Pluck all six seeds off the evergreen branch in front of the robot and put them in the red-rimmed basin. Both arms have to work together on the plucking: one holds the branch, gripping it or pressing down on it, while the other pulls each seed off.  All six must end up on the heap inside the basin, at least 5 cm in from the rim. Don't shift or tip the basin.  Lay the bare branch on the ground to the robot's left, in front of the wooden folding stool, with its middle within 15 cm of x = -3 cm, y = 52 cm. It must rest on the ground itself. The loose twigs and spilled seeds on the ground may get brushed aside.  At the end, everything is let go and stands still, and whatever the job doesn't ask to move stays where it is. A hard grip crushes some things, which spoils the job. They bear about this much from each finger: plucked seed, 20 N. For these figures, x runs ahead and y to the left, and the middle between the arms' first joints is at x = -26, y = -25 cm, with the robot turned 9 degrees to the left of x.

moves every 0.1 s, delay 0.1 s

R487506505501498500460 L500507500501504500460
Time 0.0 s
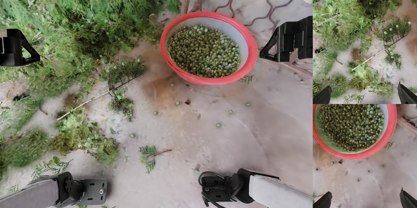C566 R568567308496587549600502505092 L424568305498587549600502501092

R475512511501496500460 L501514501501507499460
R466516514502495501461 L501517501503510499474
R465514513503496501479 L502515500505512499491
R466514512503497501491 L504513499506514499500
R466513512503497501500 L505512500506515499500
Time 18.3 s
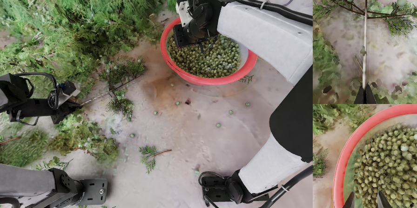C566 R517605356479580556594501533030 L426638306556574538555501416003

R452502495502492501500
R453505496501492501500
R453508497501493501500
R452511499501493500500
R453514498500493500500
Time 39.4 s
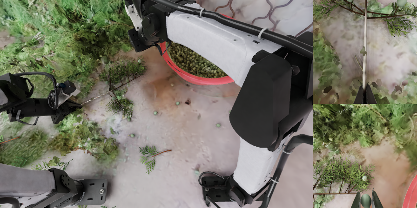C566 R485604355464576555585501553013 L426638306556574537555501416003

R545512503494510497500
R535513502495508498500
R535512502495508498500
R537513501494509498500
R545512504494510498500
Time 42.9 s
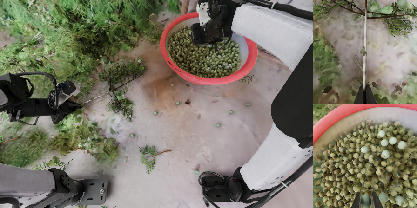C566 R538611365490581558599501517013 L426638306556574537555501416003

R499502499
hold
hold
R500497500500500500517
R500493500500500500517
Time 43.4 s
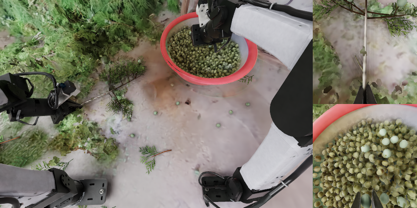C566 R538612364489581557599501517017 L426638306556574537555501416003

R482480493500496500509
R464465487501492500500
R453460488505490501500
R447459492509489502500
R452462489508490502500
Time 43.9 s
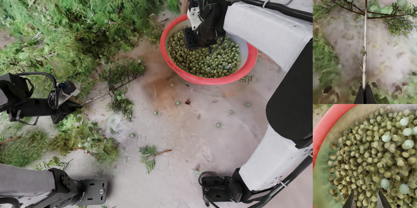C566 R529612359486586550597501525029 L426638306556574537555501416003

R468464494508494502500
R468467493508494502500
R465468491508493503500
R458470488508492503500
R466471491508494503500
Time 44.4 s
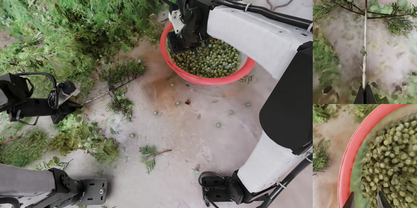C566 R513611353479585548593501538029 L426638306556574537555501416003

R467474490507494503500
R465478488506494503500
R461480486506493503500
R467480488506494502500
R468483488505494502500
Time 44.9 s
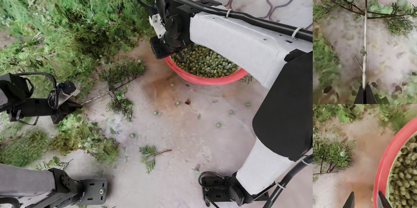C566 R499610348473584547588502548029 L426638306556574537555501416003

R466486488505494502500
R461488487505493502500
R467489489504494502500
R467492490503494502500
R463495490503494502500
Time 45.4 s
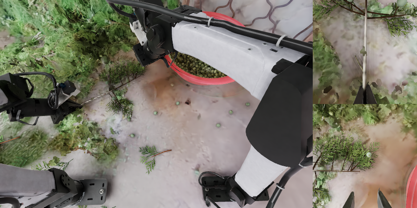C566 R487610341467583545582502557029 L426638306556574537555501416003

R458496490503493502500
R463492492504494502500
R463489494504494503500
R460488494505494503500
R455491491504493503500
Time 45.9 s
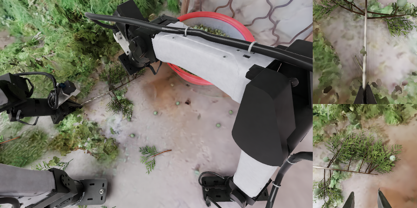C566 R476613336464584540577502564029 L426638306556574537555501416003

R463491492504494503500
R463492492504494503500
R460492492504493504500
R454493491504492504500
R462493491504493503500
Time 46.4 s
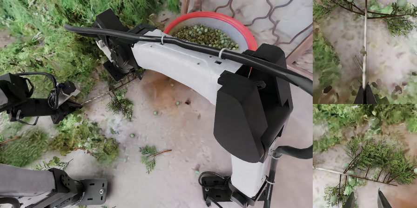C566 R463616332460584537570502571029 L426638306556574537555501416003

R467501492504494503500
R469508495504495503500
R470514495503495502500
R478518498502496501500
R484513503503498502500
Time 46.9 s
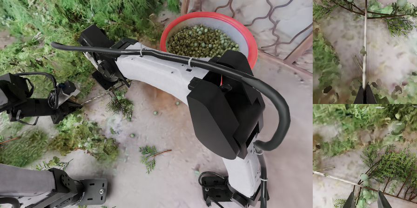C566 R452625328457584534564502576029 L426638306556574537555501416003

R490508507503499502500
R494508505
R495511503
R497511503
R498509503501500500500
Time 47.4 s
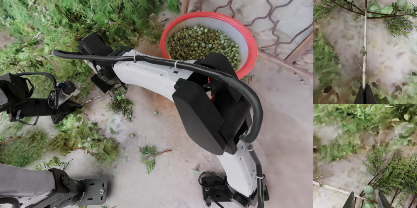C566 R449629330455582536564501577029 L426638306556574537555501416003

R499509503
R499509504
R500511505
R500508504
R500505503
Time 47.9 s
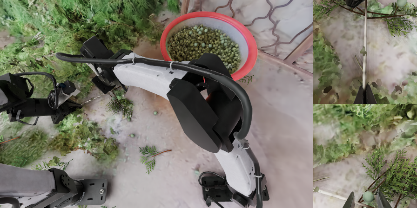C566 R449632331455582536564501577029 L426638306556574537555501416003

R500501502
hold
hold
hold
hold
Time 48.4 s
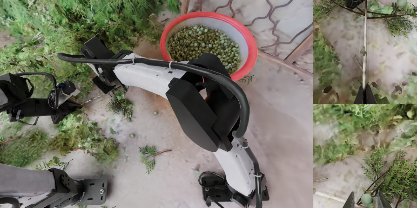C566 R449632331455582536564501577029 L426638306556574537555501416003

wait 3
R500500500500501500495
R500500500500501500495
R500500500500501500494
R500500500500501500494
R500500500500501500494
R500500500500501500494
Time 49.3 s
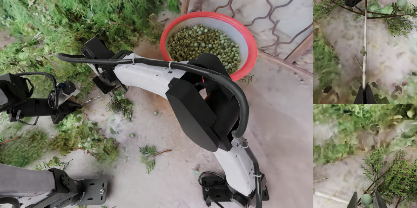C566 R449632331455582536564501577019 L426638306556574537555501416003

R500500500500500500494
R499500499
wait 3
R499488499
R499476499
R511460503500503501500
